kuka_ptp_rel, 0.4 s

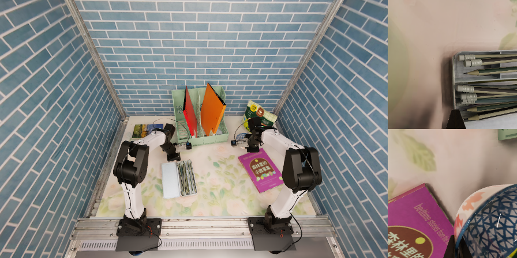R joints 6 103 75 -45 4 -83, 393 -273 85, 28 -3 -96, 96 -2 28, 5. L joints -16 113 78 -51 23 62, 338 137 49, -6 -39 -92, -98 -16 13, 0. Camera -123 64 885, 64 -2 -77, -1 -100 1

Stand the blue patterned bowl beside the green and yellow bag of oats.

R: PTP_REL {A1 -3.66, A2 4.91, A3 3.15, A4 1.34, A5 -1.33, A6 -3.40}
R: GRIP(0.0)
L: PTP_REL {A1 0.00, A2 0.00, A3 0.01, A4 0.00, A5 -0.20, A6 0.00}
